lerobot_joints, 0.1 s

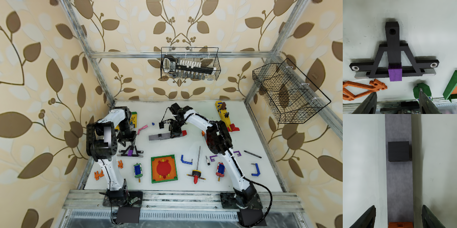R joints 36 143 124 -58 -22 -58, 389 63 42, -7 43 -90, 99 13 -1, 57. L joints 4 111 81 -79 1 5, 283 318 77, -31 -3 -95, -3 -100 4, 52. Camera -124 31 871, 64 3 -77, 2 -100 -2
{"right_j1.pos": 36.2, "right_j2.pos": 143.3, "right_j3.pos": 124.0, "right_j4.pos": -58.3, "right_j5.pos": -22.5, "right_j6.pos": -58.2, "right_grip.pos": 60, "left_j1.pos": 3.6, "left_j2.pos": 111.1, "left_j3.pos": 81.1, "left_j4.pos": -78.6, "left_j5.pos": 1.4, "left_j6.pos": 5.3, "left_grip.pos": 55}

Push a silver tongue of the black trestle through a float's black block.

{"right_j1.pos": 36.2, "right_j2.pos": 143.6, "right_j3.pos": 125.7, "right_j4.pos": -58.6, "right_j5.pos": -25.9, "right_j6.pos": -59.5, "right_grip.pos": 61, "left_j1.pos": 3.1, "left_j2.pos": 111.4, "left_j3.pos": 79.9, "left_j4.pos": -78.6, "left_j5.pos": -0.9, "left_j6.pos": 4.1, "left_grip.pos": 54}
